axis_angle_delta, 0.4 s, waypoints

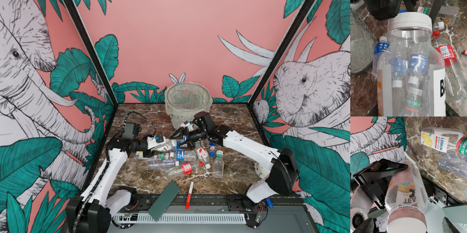R 229 71 244, -8 89 -44, -15 -45 -88, 74. L 225 153 204, 27 -73 -63, -96 -18 -20, 56. Camera -134 71 877, 65 0 -76, 0 -100 0

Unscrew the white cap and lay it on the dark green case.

right position: 0.1 -0.2 0.2; rotation: 0.40 0.64 -0.66 0.6; gripper: 7.2
left position: 0.0 0.0 0.0; rotation: 0.35 -0.77 0.53 0.1; gripper: 1.6
